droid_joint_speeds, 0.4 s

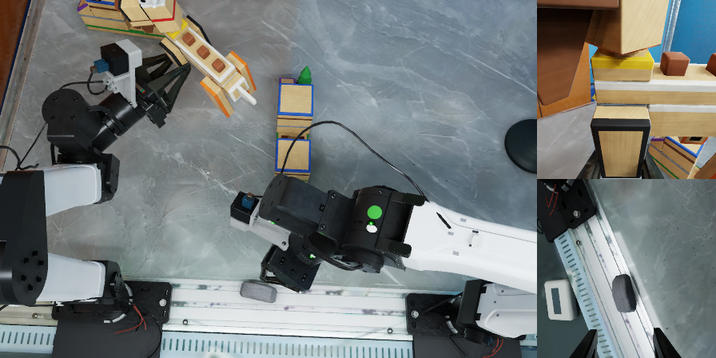R joints 72 84 61 -44 -16 13, 60 32 125, -14 45 -88, 86 -38 -33, 43. L joints 2 87 21 70 46 -7, 358 200 192, 73 -68 5, -68 -73 6, 31. Camera -30 42 792, 32 0 -95, 4 -100 1

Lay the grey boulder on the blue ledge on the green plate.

[0.41, 0.16, 0.10, -0.14, 0.39, -0.19, 0.55, 0.00, 0.00, 0.00, 0.00, 0.00, 0.00, 1.00]
